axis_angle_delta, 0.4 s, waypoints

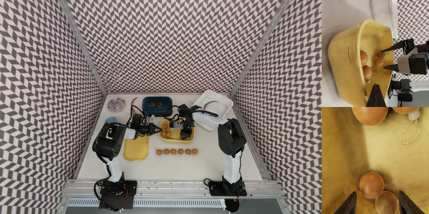R 315 -87 50, -9 12 -99, 98 -18 -12, 55. L 336 74 76, 16 -93 -31, -17 -34 92, 0. Camera -111 64 882, 63 1 -78, 1 -100 0

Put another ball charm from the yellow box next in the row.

right position: -0.9 0.6 -1.8; rotation: 0.71 0.50 0.49 2.3; gripper: 5.3
left position: -0.3 0.3 -1.0; rotation: 0.57 0.76 0.30 2.6
